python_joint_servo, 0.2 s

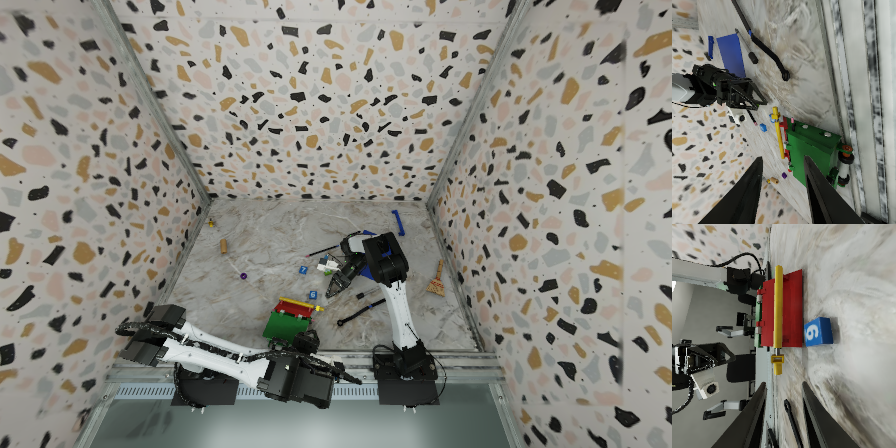R joints 22 137 87 -91 -61 -68, 221 -56 48, -67 67 -31, 36 -6 -93, 36. L joints -104 92 65 -58 -44 10, 49 -6 129, 67 -22 -71, -66 28 -70, 42. Camera -133 -52 872, 64 -3 -76, 0 -100 4
right.servo_j([0.386, 2.399, 1.524, -1.595, -1.073, -1.184])
right.gripper.move(0.036)
left.servo_j([-1.810, 1.607, 1.137, -1.018, -0.771, 0.181])
left.gripper.move(0.042)

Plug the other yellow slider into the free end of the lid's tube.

right.servo_j([0.386, 2.399, 1.522, -1.635, -1.076, -1.193])
left.servo_j([-1.724, 1.546, 1.183, -0.886, -0.710, 0.137])
